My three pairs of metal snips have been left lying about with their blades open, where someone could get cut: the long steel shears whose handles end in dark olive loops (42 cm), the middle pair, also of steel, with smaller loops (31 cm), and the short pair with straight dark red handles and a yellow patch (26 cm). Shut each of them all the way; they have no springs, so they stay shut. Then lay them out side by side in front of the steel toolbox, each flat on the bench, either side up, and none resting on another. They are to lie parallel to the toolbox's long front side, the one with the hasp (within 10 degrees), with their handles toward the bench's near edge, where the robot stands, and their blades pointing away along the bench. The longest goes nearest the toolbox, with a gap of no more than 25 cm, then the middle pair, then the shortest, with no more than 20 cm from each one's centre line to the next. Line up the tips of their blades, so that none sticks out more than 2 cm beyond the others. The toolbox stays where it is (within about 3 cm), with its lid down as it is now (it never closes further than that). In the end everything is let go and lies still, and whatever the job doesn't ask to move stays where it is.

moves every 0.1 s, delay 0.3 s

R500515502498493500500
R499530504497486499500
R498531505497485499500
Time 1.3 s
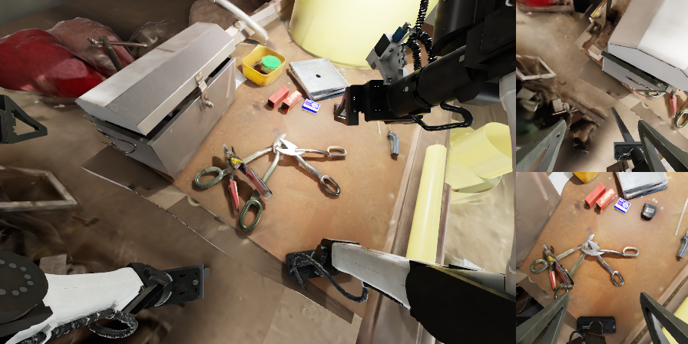C563 R561572321495588546600500509094 L397577300494589544599500512094

R497530508500481499500
R496528512502478500500
R497525511502480500500
R496528511501479500500
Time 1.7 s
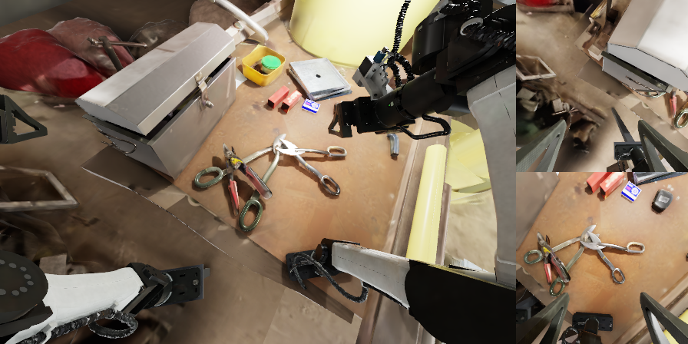C563 R561582320492592539598501518094 L397577300494589544599500512094

R495532513501477499500
R496529510501480500500
R496532511500478499500
R497533511501477499500
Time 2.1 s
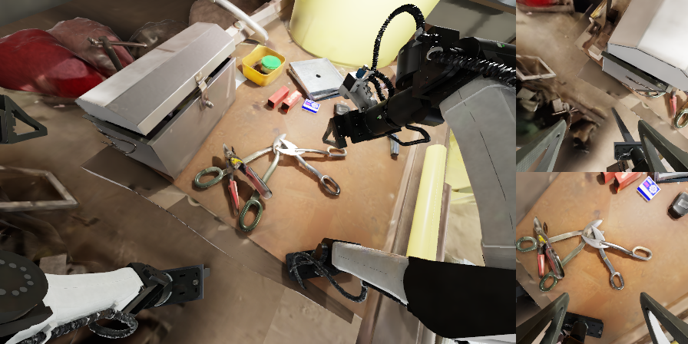C563 R561591322486593535594501535094 L397577300494589544599500512094

R497529510501480500500
R497533509500479500500
R497534510501477499500
R496530508501480499500
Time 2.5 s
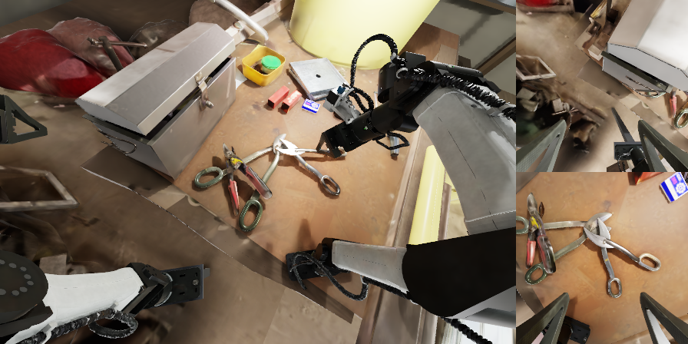C563 R560603325482594528586501552094 L397577300494589544599500512094

R496533510500479499500
R496535513500477499500
R496530511500480500500
R494531513499479499500
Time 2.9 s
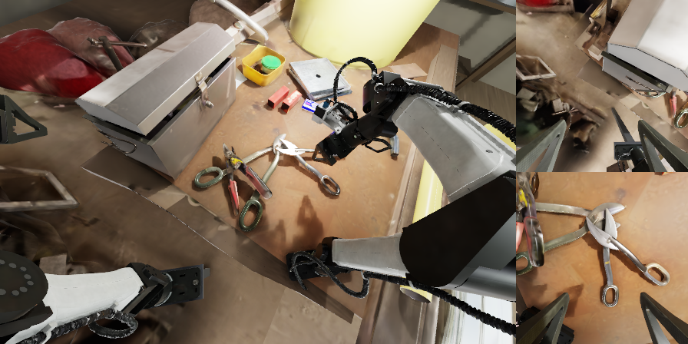C563 R561613327479595522575501566094 L397577300494589544599500512094

R494526516500480499500
R494525518500480499500
R495514515501485500500
R496506517503487499500
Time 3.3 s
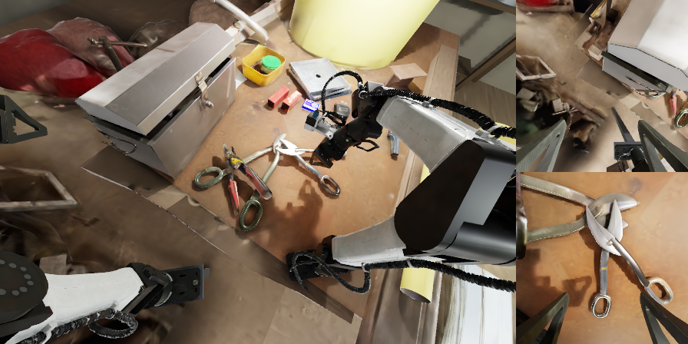C563 R561624331478596516563501578094 L397577300494589544599500512094

R496501519503488499500
R496504518502488499500
R496506515501489499500
R498505511500491499500
